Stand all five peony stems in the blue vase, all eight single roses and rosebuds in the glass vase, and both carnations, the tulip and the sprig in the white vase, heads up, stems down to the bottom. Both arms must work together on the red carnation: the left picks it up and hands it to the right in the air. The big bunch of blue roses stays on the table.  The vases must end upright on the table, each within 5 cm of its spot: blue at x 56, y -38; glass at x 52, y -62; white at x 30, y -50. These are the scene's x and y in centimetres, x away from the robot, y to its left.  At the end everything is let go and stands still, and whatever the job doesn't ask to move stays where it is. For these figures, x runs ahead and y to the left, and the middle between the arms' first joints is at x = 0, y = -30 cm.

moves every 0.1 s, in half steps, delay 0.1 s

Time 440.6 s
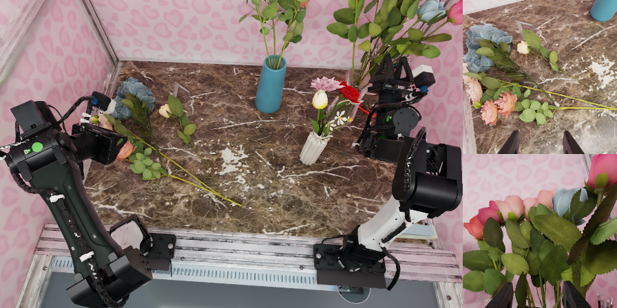C563 R611637394511455589596528502046 L433651341527573563591503458040

R498494470494496498500
R496492474
R496492478
R495492484
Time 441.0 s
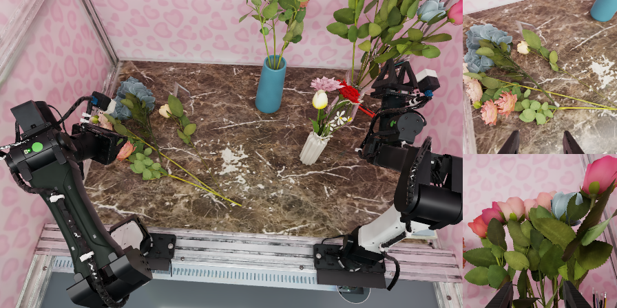C563 R612637390511457590596527501046 L433651341527573563591503458040

R495492486
R495492482498496500500
R496490478
R497490482
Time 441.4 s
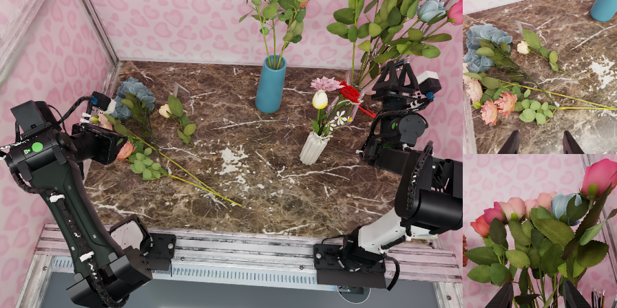C563 R611637388511459590596527501046 L433651341527573563591503458040

R497492488
R496496496
R496498496
R496496496
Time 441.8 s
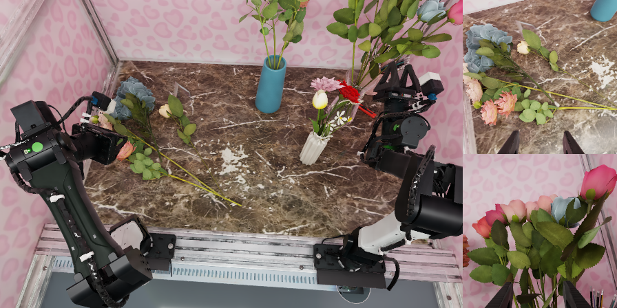C563 R611636386511459590596527500046 L433651341527573563591503458040

R496494496
R498494496
R498494496
hold
